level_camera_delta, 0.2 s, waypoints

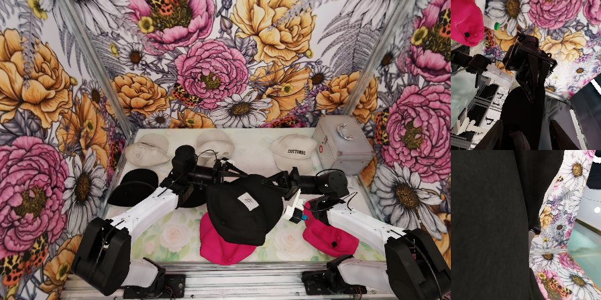R 110 555 345, -99 -16 -4, 16 -99 -5, 5. L 45 567 357, 98 1 -20, 9 -91 39, 50. Camera 866, -1 76 65, 100 1 0

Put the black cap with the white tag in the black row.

R500499500500499500495 L502492506503497499476
